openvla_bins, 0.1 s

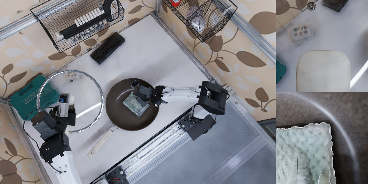R 17 34 1036, -34 6 94, 71 -64 30, 8. L -316 63 781, -4 -55 83, 97 17 16, 38. Camera 1041, 0 -29 -96

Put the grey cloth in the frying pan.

128 128 128 128 128 128 0 128 128 128 128 128 128 0
